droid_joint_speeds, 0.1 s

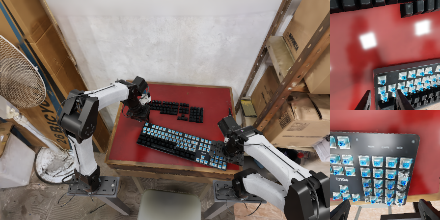R joints 23 56 31 -59 -3 38, 130 -244 54, 7 10 -99, -26 -96 -12, 95. L joints -26 109 76 -52 14 -10, 309 115 57, -3 -26 -97, -28 -93 26, 36. Camera -198 -19 881, 57 4 -82, 4 -100 -2

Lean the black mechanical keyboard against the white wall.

[0.01, 0.06, -0.11, 0.18, 0.00, 0.01, 0.00, -0.01, 0.03, -0.03, 0.07, 0.00, -0.01, 0.63]
